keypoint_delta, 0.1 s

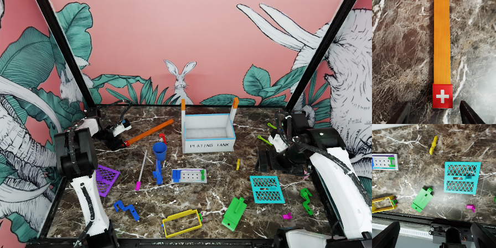R 301 649 347, -16 97 18, 99 17 0, 93. L -308 854 603, 38 87 32, 58 4 -81, 62. Camera 887, 1 76 64, 100 -1 0

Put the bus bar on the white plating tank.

R500500500 L509515499497501498502504491
